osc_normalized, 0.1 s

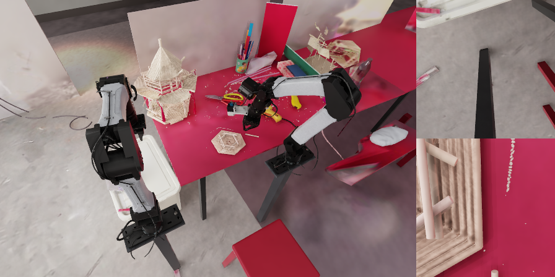R 211 -210 67, 17 17 -97, 73 -68 1, 30. L 268 253 176, -1 0 -100, -22 -97 0, 32. Camera -323 254 836, 56 -28 -78, -46 -89 0

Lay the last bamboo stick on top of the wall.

[-0.009, -0.031, -0.032, -0.022, 0.021, -0.002, 0.36, 0.000, 0.000, 0.000, 0.000, 0.000, 0.000, 0.30]
